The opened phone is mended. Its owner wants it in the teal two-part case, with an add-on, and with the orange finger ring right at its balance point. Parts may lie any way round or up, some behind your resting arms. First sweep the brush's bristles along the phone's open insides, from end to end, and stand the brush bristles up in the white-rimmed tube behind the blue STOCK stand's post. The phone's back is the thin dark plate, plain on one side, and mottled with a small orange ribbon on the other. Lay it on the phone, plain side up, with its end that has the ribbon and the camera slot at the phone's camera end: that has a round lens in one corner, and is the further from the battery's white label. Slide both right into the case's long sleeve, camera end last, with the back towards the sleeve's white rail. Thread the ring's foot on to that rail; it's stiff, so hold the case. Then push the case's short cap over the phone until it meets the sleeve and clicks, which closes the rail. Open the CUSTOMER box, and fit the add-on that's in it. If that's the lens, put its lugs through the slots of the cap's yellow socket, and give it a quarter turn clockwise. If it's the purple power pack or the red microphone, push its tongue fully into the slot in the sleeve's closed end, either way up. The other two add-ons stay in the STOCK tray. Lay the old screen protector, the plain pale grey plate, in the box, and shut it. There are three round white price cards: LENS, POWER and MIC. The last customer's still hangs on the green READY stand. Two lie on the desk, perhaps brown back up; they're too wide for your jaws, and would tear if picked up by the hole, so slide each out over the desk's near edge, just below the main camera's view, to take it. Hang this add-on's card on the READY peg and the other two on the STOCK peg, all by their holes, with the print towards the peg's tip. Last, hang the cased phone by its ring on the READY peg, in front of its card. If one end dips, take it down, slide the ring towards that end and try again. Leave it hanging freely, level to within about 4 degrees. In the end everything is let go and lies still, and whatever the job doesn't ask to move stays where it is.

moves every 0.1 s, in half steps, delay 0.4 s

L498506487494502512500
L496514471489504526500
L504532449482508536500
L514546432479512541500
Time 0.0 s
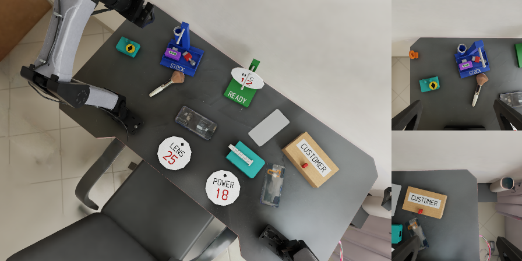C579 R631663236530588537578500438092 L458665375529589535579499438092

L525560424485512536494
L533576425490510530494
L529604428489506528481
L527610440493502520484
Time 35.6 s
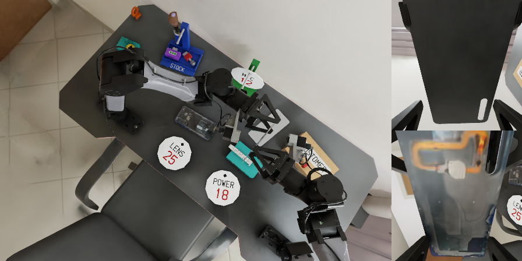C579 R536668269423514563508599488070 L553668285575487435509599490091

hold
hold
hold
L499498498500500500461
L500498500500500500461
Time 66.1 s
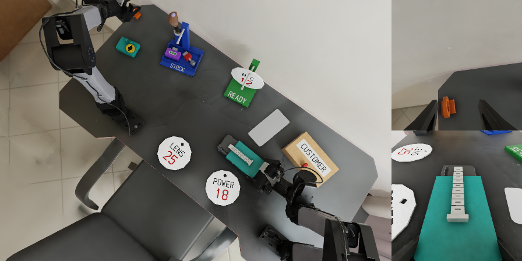C579 R553737261432545558565500576082 L439714423554556563573506432052

L478544491497492502500
L480536487495494504500
L482524489498494504500
L480520490501494504500
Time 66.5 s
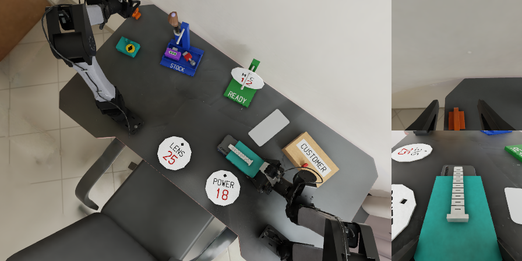C579 R553737261432545558565500576082 L438718429553552567578500437051

L480520490500494503500
L480520490500494503500
L480520490500494503500
L484516492501496504500
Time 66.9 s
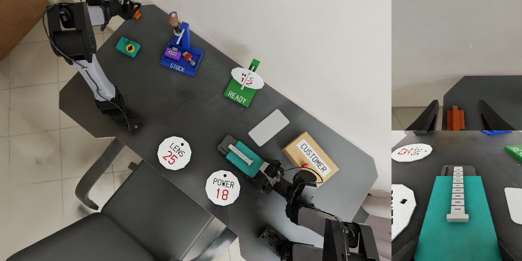C579 R553737261432545558565500576082 L438720429554553566578499438051

L489510498
L494504502
L497502502
hold
hold
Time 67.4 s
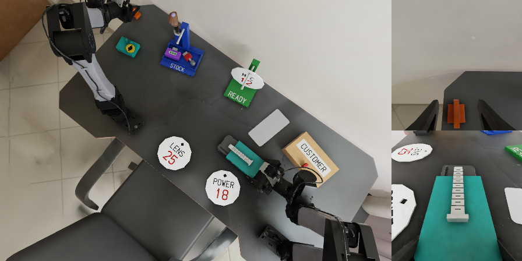C579 R553737261432545558565500576082 L436723428552553567579498439051

hold
hold
L501512502500500500500
L501522504503498500500
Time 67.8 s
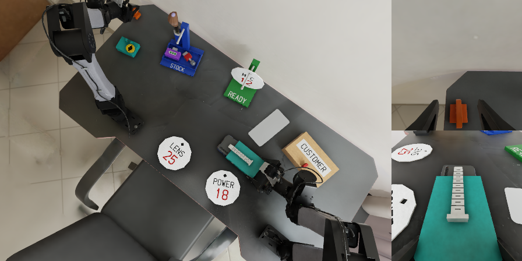C579 R553737261432545558565500576082 L435723428551553568580500440051

L501534504
L501538504
L502534506
L502532506
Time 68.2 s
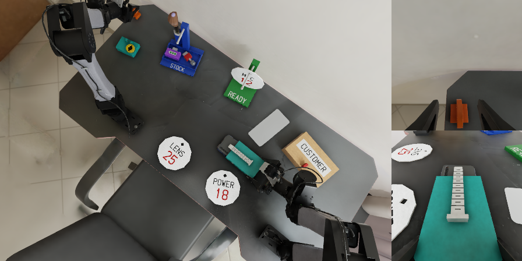C579 R553737261432545558565500576082 L435724428551553568580501440051

L504524505504498499500
L502520503
L504512505502498499500
L505510504
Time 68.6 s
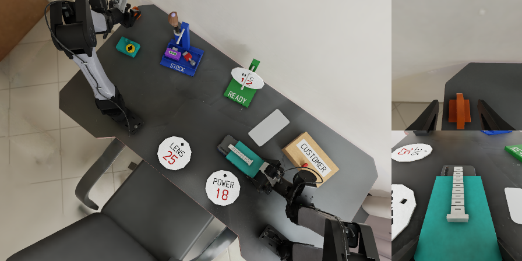C579 R553737261432545558565500576082 L435732428550554568580500440051

L505506504
L505502504
L506498501
L506498501
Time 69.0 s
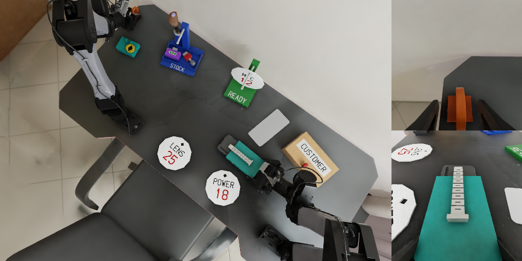C579 R553737261432545558565500576082 L434736427549554568580501441051

L506498501
L506498501
L506498501
L503498500
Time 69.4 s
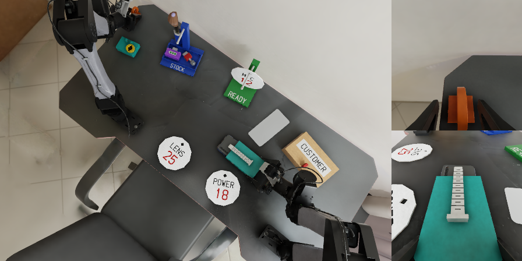C579 R553737261432545558565500576082 L434737428549554568581502441051

hold
L501498502499500498462
L501498502499500498462
L503498500499500498480
L501498502500500500484
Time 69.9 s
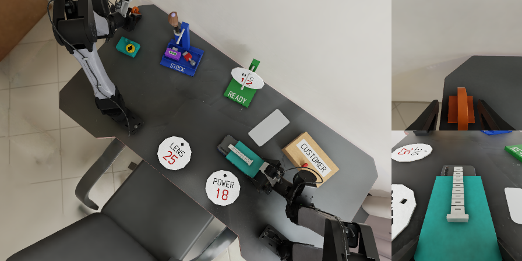C579 R553737261432545558565500576082 L434737428549554569581501441051

L501498502500500500484
L500498500500500500484
hold
hold
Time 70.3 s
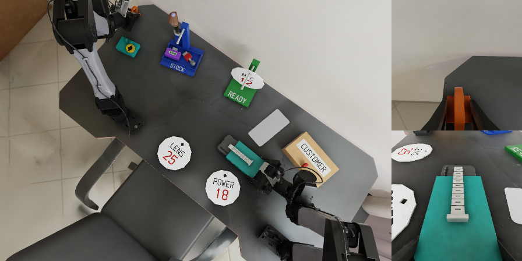C579 R553737261432545558565500576082 L434737428549554569581500442029

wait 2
L503466500499502498490
L503434500496502498490
L513414490498510497490
L522398486501516494490
L538394464501526494490
L550400440495534494490
L559390415495540494490
L568376401496544495490
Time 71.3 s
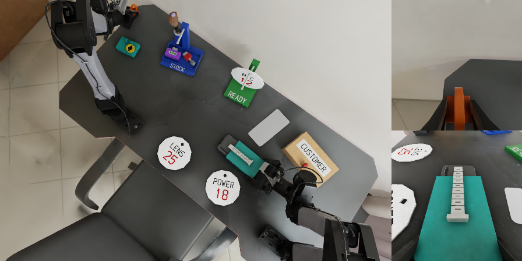C579 R553737261432545558565500576082 L435731427550555567581499441029

L574374389499548496490
L576380382499550496490
L578394374499550496490
L579406365496548495490
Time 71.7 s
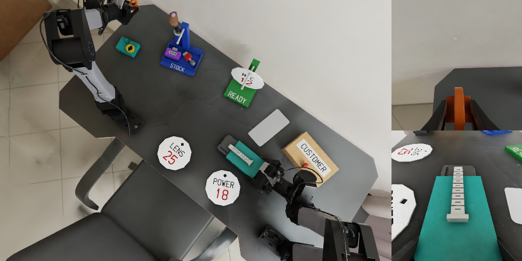C579 R553737261432545558565500576082 L440714419559554560573497431029

L581414359498548497490
L581416359499548496490
L580428357500546497490
L579438355499546496490
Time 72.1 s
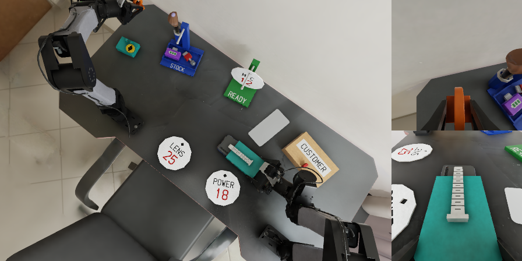C579 R553737261432545558565500576082 L449699406568554550559499419029

L574458356497540500490
L568476358494536502490
L569482365498534501490
L566492372500532503490
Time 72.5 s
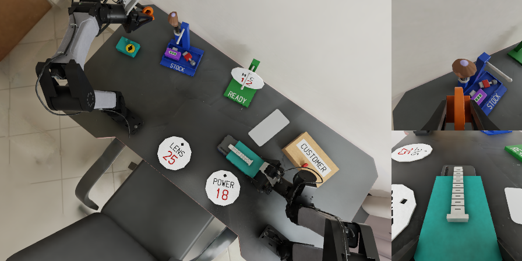C579 R553737261432545558565500576082 L461689388577554535541500409029

L567498377501530502490
L569500383502528499490
L570504387502526496490
L573504395504524495490
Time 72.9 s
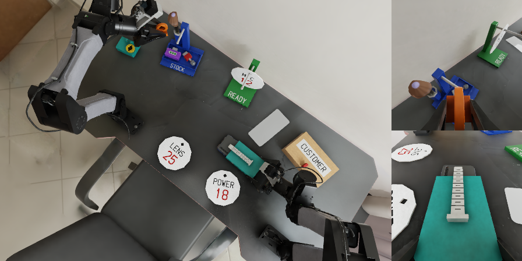C579 R553737261432545558565500576082 L476682365584552517516505401029

L579514398501524494490
L583522400501522494490
L582530403500522493490
L585532403500524490490
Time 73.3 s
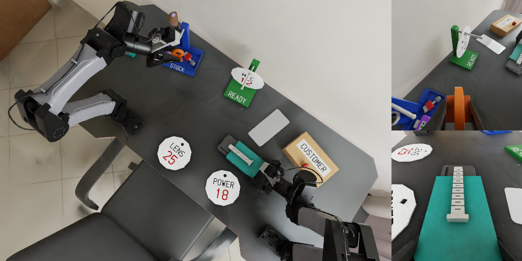C579 R553737261432545558565500576082 L489684343585553497494504400029

L585536406500524487490
L585536403501526484490
L581542404501530482490
L579546403500532480490
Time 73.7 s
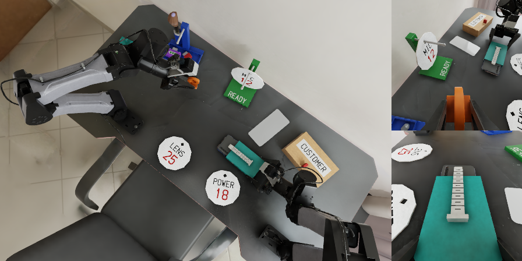C579 R553737261432545558565500576082 L501691322581555478473501404029

L569556405500536480490
L562560406498540481490
L557548419499536478490
L554532429498534477490
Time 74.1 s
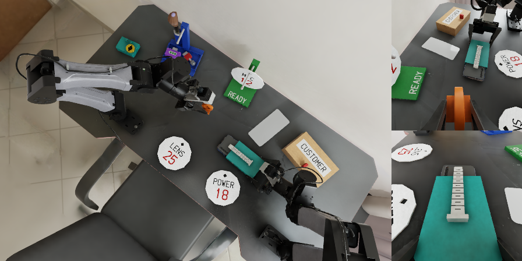C579 R553737261432545558565500576082 L510702306575555464458499409029

L547520442499530476490
L543514450499526476490
L542504456500522477490
L544496459499520478490
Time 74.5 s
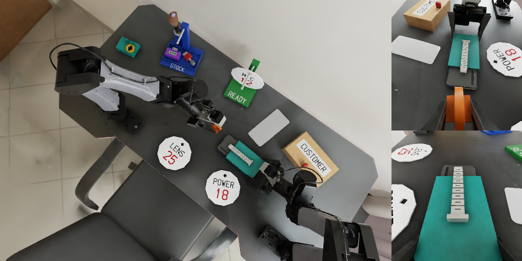C579 R553737261432545558565500576082 L519720292566556451442496418029

L547490469500510480490
L548490477501502484490
L540496477500502487490
L536500478501500492490
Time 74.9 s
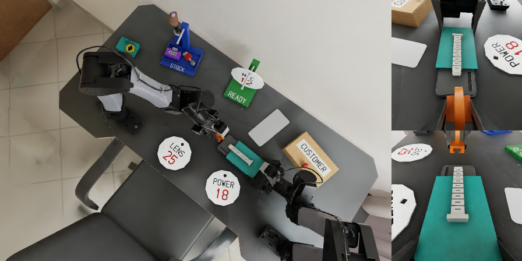C579 R553737261432545558565500576082 L522728287563556446436497423029

L524502489501498494490
L514500495
L513492500500498493490
L512492499500500493490
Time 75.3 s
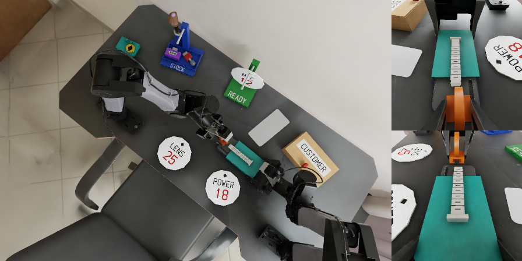C579 R553737261432545558565500576082 L525730285563555445435498424029

L509494498
L509496498
L509496498
L509496498
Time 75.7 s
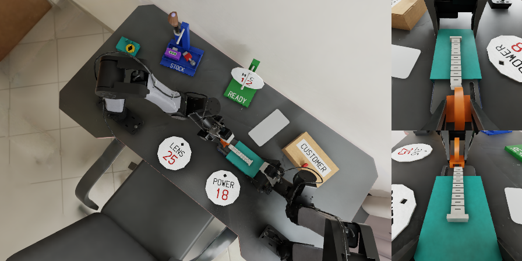C579 R553737261432545558565500576082 L526731284563555445435498424029

L509494498
L507494500
L504494499
L504496499
hold
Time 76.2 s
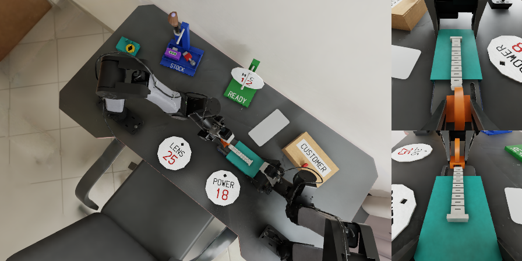C579 R553737261432545558565500576082 L527732284563554445435499424029

hold
hold
hold
L504498499
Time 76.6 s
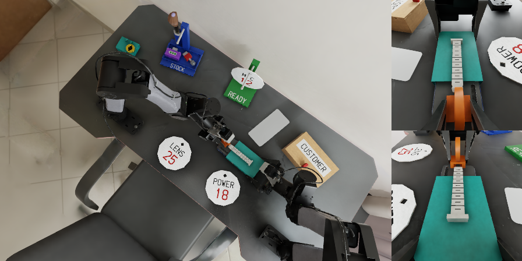C579 R553737261432545558565500576082 L527731284564554445435499424029

L504498499
L503500498
L504502495
L507504492
L505502494
L504500495
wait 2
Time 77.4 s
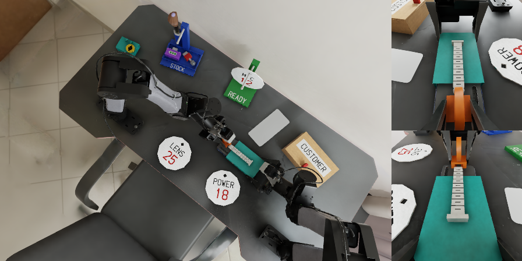C579 R553737261432545558565500576082 L528731283564553445435500424029

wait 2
L504500492501498502508
L510500487
L510502490
L512498489
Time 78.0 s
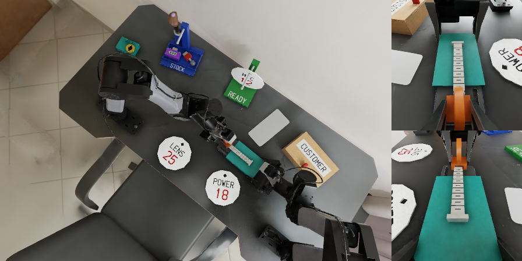C579 R553737261432545558565500576082 L529731283564553445435500424029

L512498489498500501500
L514496485
L514494482499502498500
L514494482
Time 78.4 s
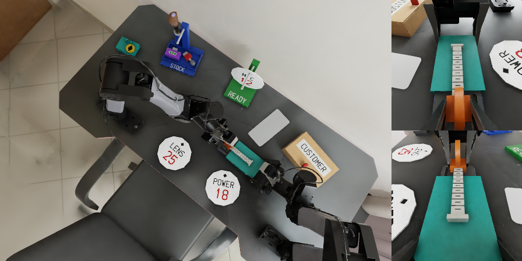C579 R553737261432545558565500576082 L530731281564554446435501424030

L519492478
L522492476
L519494478
L517494480
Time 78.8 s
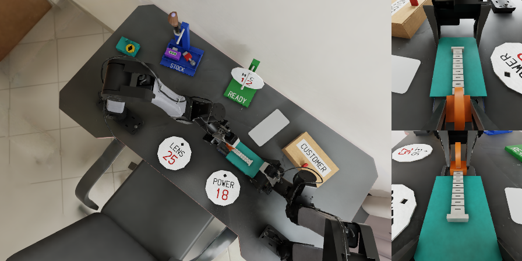C579 R553737261432545558565500576082 L532731280564554446435500424030

L516494481
L515494484
L514494482
L514494482
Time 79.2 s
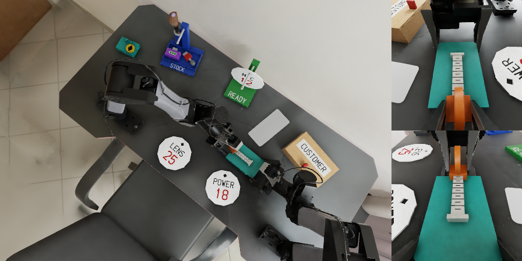C579 R553737261432545558565500576082 L535731277565554446435501424030

L514494485
L509494488
L504494492
L502494493
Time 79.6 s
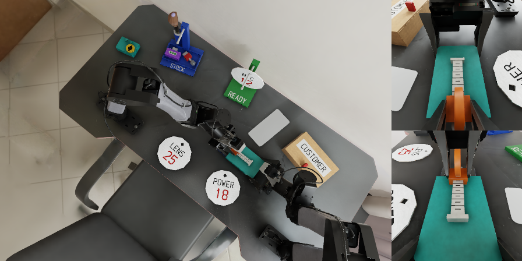C579 R553737261432545558565500576082 L537731275565553446435501424030

L502496493
L502494493
L502494493
L502494493
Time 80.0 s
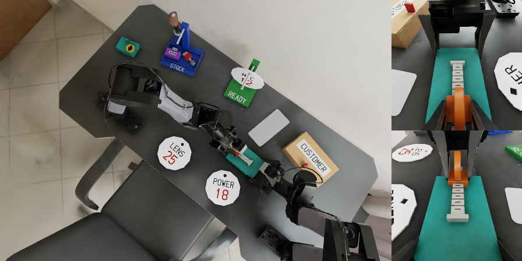C579 R553737261432545558565500576082 L538731275565554446435501424030

L501496494
L501496494
L501496494
L502496496
L502496496
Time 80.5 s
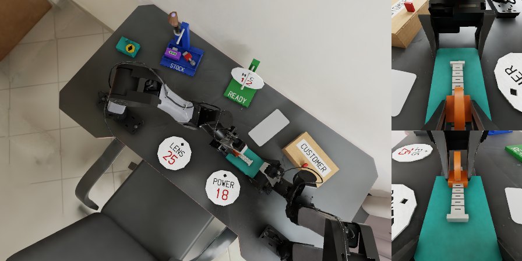C579 R553737261432545558565500576082 L538731275564554446435501424030

L500496497
L500496497
L500496497
L500496497
L500496497
L500496497
L500496497
L500496497
L500496497
L500496497
L500496497
L500496497
L500496497
L496502501498500501500
L494508505500500503500
L489516508499500506500
L486522511502498509500
L481528514501498512500
L478534517502496513500
L473540520502496516500
L474542522502496516500
L470548527503494518500
L467554530504494522500
L464560535505492524500
L463564538505492526500
L461564535505492526500
L460562530505492526500
L460562530506494525500
L464556525505494524500
L467552520504496522500
L469550518506496521500
L470550523506494521500
L470550523506494521500
L470550523506494521500
L470550523506494521500
L470550523506494521500
L470550523506494521500
L470548523506496521500
L469548518506496521500
L469546516506496521500
L471544514504496519500
L471544514504496519500
L466542518504498519500
L463540521504498519500
L461538525504498519500
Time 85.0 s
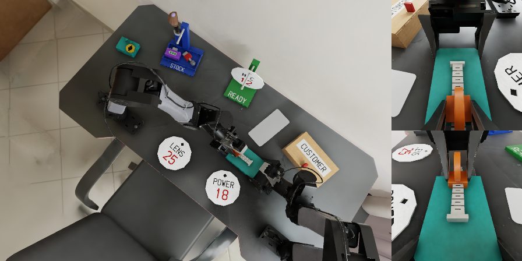C579 R553737261432545558565500576082 L538731274565554446435501424030

L463542521504498519500
L468544517506496521500
L469544516507496522500
L469544516507496522500
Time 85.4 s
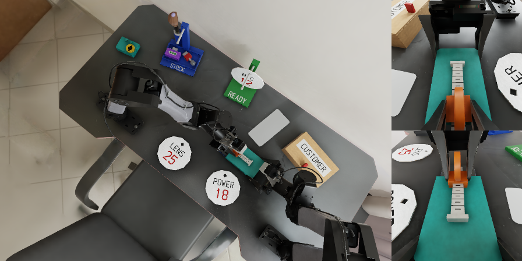C579 R553737261432545558565500576082 L537731275565553445435501424030

L469544516507496522500
L469544516507496522500
L469544516507496522500
L470544517507496522500
L470544517507496522500
L469544516507496522500
L484520509503498510500
L498496501500500500500
L502492499500500497500
L502492496499500498500
L500498497500500500520
L500504503502498503520
L501502504501498502512
L505494504
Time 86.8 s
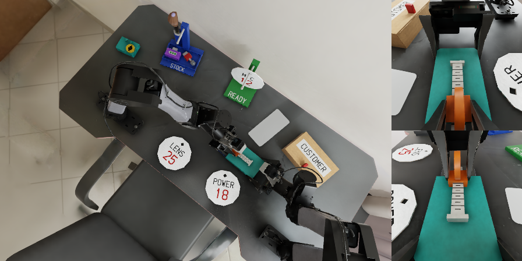C579 R553737261432545558565500576082 L537731275565552445435501424030

L505494504
L505494504
L478482521502500506500
L450472540504500512500
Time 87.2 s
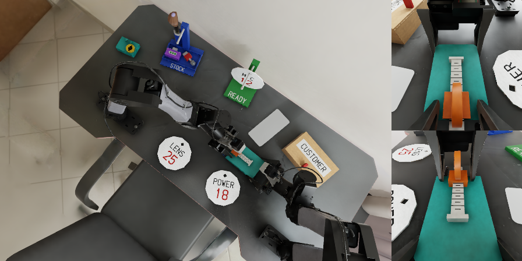C579 R553737261432545558565500576082 L536733275564554445435499424049

L441454552504498512500
L449436556504494505500
L479428568506476498506
L493430583508458497506
L484436608508444501509
L469438628508432504506
L450436636506430505509
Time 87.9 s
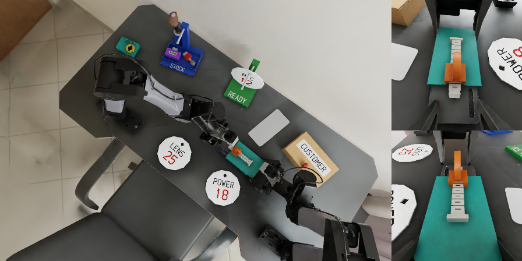C579 R553737261432545558565500576082 L526729283561560448439494421052

L440434636505432506506
L429440631503436508508
L419446629502438509505
L409456621503442510508
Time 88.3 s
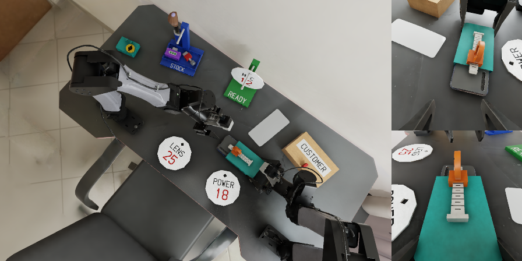C579 R553737261432545558565500576082 L520723298569565467462494408063

L404460618503446510505
L400464606502452509507
L399466596499458508505
L400458593500460503507
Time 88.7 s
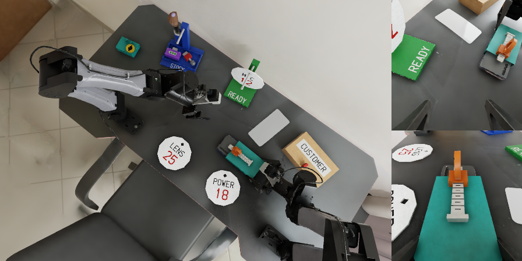C579 R553737261432545558565500576082 L510715315573567486488492401071

L404450592502462499505
L405452589503466498507
L405454587506468498505
L405456587509468498506
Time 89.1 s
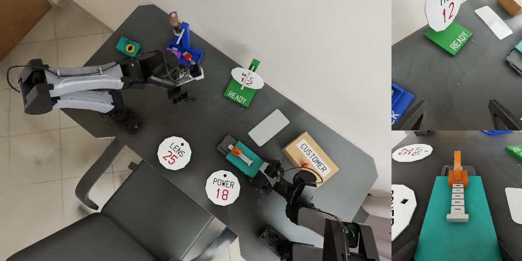C579 R553737261432545558565500576082 L495711333571570504516490402080

L408454587513470498500
L407464590516472498500
L404474592516472501500
L403490593518472504500
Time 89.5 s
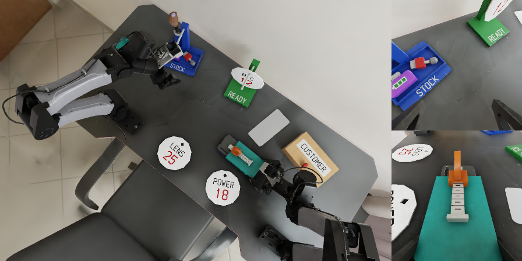C579 R553737261432545558565500576082 L477710349564574520542488410089

L401502595522472506500
L395510594524470509500
L388516597528466514500
L391524588528466517500
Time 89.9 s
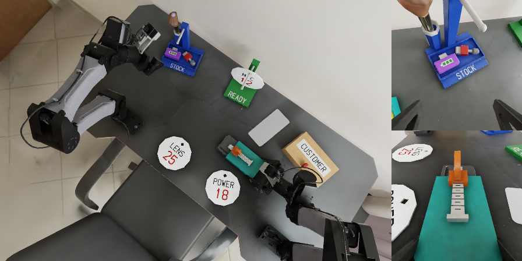C579 R553737261432545558565500576082 L457711366554576537567489426091

L394526582527468520500
L406526571524470519500
L415522564523472518500
L440516553524482515500
